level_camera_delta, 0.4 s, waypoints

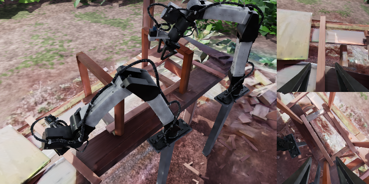R 108 548 827, -50 86 -9, -16 1 99, 60. L -319 734 476, -56 69 45, 61 -2 79, 60. Camera 814, 0 69 72, 100 0 0

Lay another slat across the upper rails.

R551454538500522500501 L492512500501504505501
